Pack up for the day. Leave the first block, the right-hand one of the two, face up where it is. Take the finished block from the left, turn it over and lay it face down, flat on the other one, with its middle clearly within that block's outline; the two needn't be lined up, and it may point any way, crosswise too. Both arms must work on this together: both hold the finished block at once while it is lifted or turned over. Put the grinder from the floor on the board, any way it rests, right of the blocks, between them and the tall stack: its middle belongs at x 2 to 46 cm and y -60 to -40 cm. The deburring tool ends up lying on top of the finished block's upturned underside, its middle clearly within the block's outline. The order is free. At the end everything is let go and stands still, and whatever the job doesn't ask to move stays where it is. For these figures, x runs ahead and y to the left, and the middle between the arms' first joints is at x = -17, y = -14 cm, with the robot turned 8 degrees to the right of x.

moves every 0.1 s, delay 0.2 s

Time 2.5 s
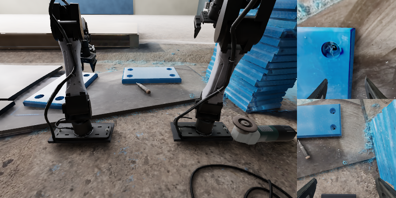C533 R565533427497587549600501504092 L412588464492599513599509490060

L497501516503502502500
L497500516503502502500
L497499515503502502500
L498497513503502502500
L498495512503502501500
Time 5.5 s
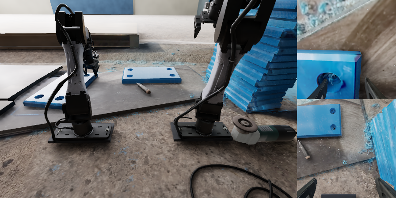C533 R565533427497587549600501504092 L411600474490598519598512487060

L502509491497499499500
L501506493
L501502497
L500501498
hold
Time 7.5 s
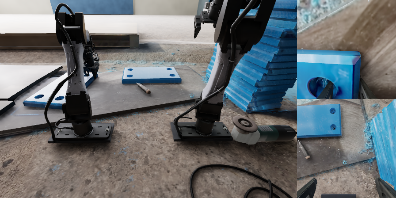C533 R565533427497587549600501504092 L411604473490598518599512488040

L499509495497499500465
L499509496497499500465
L499509496497499500465
L499509496
L499509496
L499509496
L499509496
L499509496
L499509496
L499509496
L499509496
R488501500501498503500 L499501496499500500490
R477502501503497506500 L500493496500500499490
R463503501504495509500 L500487495503499499490
R454500500506494512500 L500480496505500499490
R458497498506495512500 L500477496506500499490
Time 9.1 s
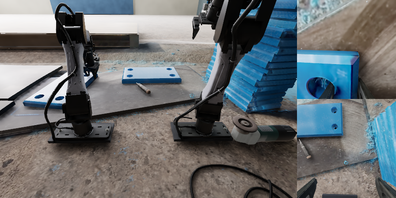C533 R562535428495587549600502506092 L412604473491598519599512488036

R458497497506496513500 L500469497508499499490
R455498498506495514500 L500461498511499499490
R451499497506494515500 L498453500513499499490
R465498496503496512500 L496453504513498499490
R464499495503496512500 L494442507517497499490
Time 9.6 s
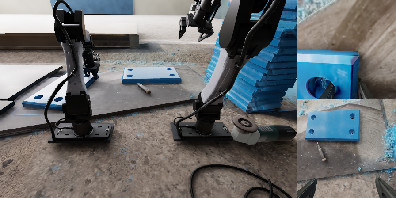C533 R545536429481582555598513515092 L414604470492598520598511486036

R460499497505495513500 L491431507521497499490
R452500496505494515500 L490420507525496499490
R467499494502496512500 L488422512524495499490
R482498493500498508500 L486426516522494500490
R491496495500499505500 L486434517520494501490
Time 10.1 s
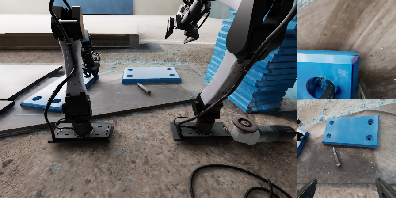C533 R530538430467575558594525523092 L416601465496597523598508483035

R477496496503497508500 L487428513522495501490
R478496496504496507500 L488429513522495501490
R485498494501497506500 L487430514521495500490
R478498495502497508500 L486423513524494500490
R479496496503497507500 L487427513523494500490
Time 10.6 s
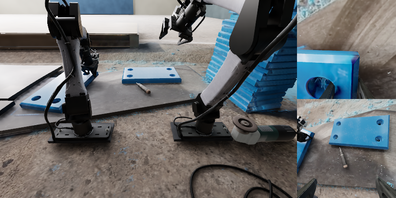C533 R525539430461572558592530525092 L416597465497596528598508484035

R485498494501497505500 L487429513522494500490
R479498495503497507500 L486424512524494500490
R480496496503496507500 L488428511522495500490
R486498494501497505500 L488431512521495501490
R493496495501499504500 L487435513520494501490
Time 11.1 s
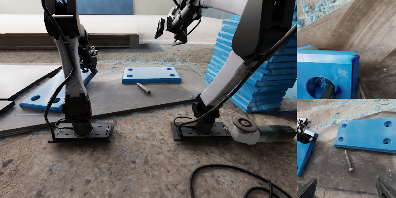C533 R519539431456568559590534528092 L415593464498594533599508485035

R479498496503496507500 L488428509523495500490
R479497496503496507500 L488428509523495500490
R486498494501497505500 L487430511522494500490
R479499494502497507500 L487426509523494500490
R480497495503496506500 L488429509522495500490
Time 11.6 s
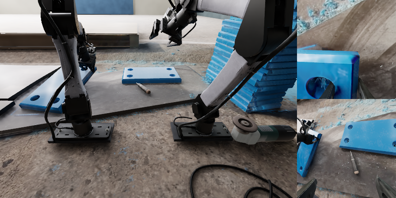C533 R513540431451564559587538531092 L415588463499592538599507485035

R471501493502495508500 L488421505526494500490
R480499496502497507500 L487425507524494500490
R487500495500498505500 L488430508522495500490
R480501496501497506500 L488428506523495500490
R466501496504495510500 L489420501527495500490
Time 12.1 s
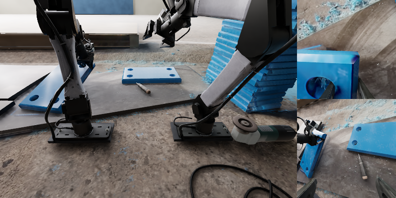C533 R505541431444558559583542537092 L414583462500590544599507486035

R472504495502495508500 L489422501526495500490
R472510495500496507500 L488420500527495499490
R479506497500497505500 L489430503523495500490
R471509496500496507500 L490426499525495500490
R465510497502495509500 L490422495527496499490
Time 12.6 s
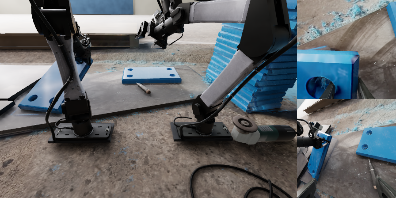C533 R495541430435549558576548544092 L413576459501585553599506488035

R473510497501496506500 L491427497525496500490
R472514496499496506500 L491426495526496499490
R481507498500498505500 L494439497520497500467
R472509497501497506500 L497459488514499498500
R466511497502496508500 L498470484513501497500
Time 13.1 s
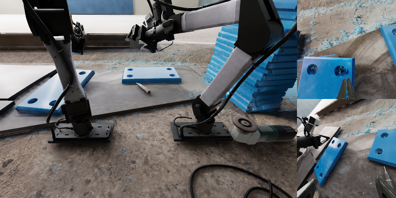C533 R484543431428540556568553550092 L411561457498572569599508494000

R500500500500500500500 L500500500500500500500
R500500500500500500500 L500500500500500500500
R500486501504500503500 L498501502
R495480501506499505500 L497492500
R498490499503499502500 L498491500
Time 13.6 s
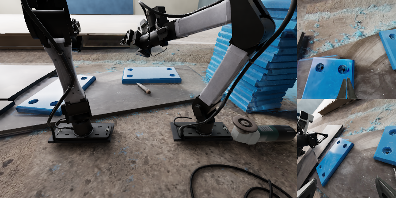C533 R477547431424537554564556552092 L409557454498568573600506497000

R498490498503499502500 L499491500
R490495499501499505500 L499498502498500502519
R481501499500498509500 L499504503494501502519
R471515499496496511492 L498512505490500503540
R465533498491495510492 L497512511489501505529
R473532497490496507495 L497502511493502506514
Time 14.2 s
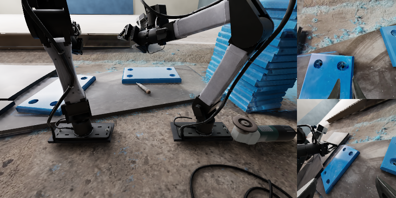C533 R473541432421525556558558557090 L409561453499573568600504498025

R472530495490496508495 L495501511493502507513
R469524496491495511495 L496502511492502507513
R466528495491494511500 L496504512491502506506
R465536495489494510500 L496508512490502506500
R464535494489494511500 L495508512490502506500
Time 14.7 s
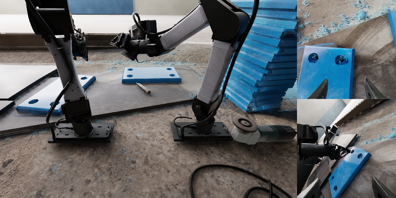C533 R461549434416515552546569556080 L410569455497584554600506496058

R466532494489494510500 L496506512491503506500
R465531495489494511500 L496507512491503506500
R463525497491494513500 L496508513490503506500
R463520498492494513500 L496508513491503506500
R462519498492493513500 L496509513491502506500
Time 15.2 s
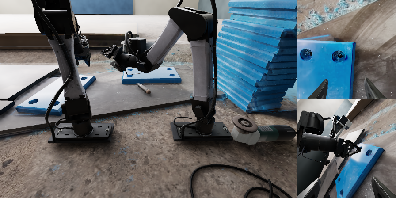C533 R447562434411505546531580551080 L410578456496593536600507494058

R460517499492493514500 L495509512491502506500
R461517498492494513500 L496507512492502505500
R465518497493495510500 L496507512495502504500
R470514497495496507500 L496506512498502504500
R475510499497497506500 L497504511499502503500
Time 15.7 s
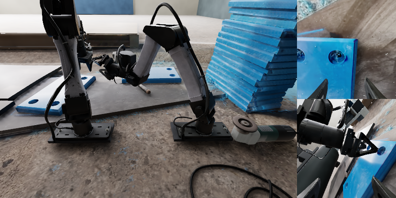C533 R433571435409492541514587547080 L410585458493598520599509491058

R479507499498498505500 L498503511500502503500
R485505499498499503500 L498499511501501502500
R486505499 L498496511502501502500
R487503500 L498493511503501502500
R487505500 L498492511503501502500
